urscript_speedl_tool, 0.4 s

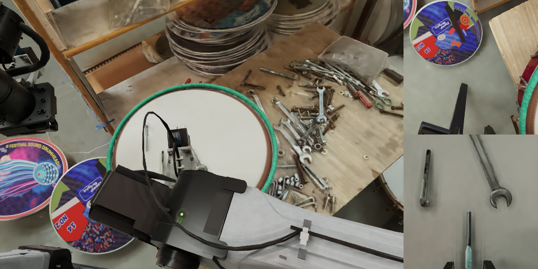R -64 465 177, -9 83 55, 99 4 11, 24. L -316 404 294, -5 97 23, 98 1 18, 20. Camera 655, -7 84 54, 100 8 0

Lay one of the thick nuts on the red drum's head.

speedl(in_tool([0.007, 0.130, -0.036, 0.08, -0.16, -0.20]), a=5) # right
rq_move(188) # right
speedl(in_tool([0.000, 0.000, 0.000, 0.00, 0.00, 0.00]), a=5) # left
rq_move(199) # left
